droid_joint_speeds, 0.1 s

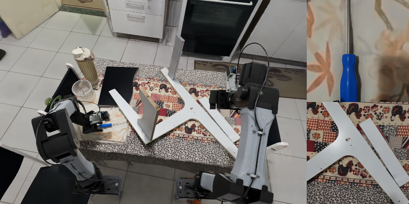R joints -12 78 99 -83 -6 -11, 282 -271 309, 48 1 -88, 2 -100 0, 92. L joints 25 102 57 -53 29 104, 268 263 30, 9 -50 -86, -97 -22 2, 40. Camera -86 -3 891, 52 0 -86, 4 -100 2

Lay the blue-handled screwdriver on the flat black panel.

[0.00, 0.00, 0.00, 0.00, 0.00, 0.00, 0.00, -0.02, 0.03, -0.02, 0.14, 0.05, -0.03, 0.56]
